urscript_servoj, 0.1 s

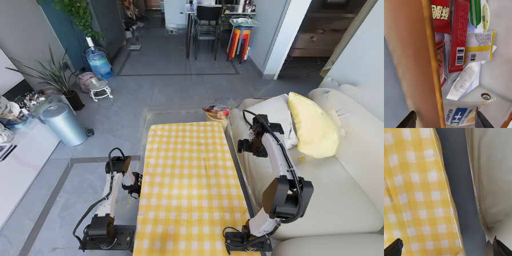R joints -5 95 93 -75 -1 4, 343 -336 615, 24 0 -97, -14 -99 -3, 91. L joints 5 177 77 19 39 -8, 339 234 90, 17 -61 -77, 11 -77 63, 56. Camera -119 -42 1275, 69 -1 -72, 1 -100 2
servoj([-0.0945, 1.6534, 1.6248, -1.3111, -0.0143, 0.0614]) # right
rq_move(3) # right
servoj([0.0797, 3.0956, 1.3428, 0.3307, 0.6822, -0.1459]) # left
rq_move(98) # left

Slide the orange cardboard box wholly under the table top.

rq_move(0) # right
servoj([0.0636, 3.1408, 1.4602, 0.2726, 0.9059, -0.1583]) # left
rq_move(99) # left
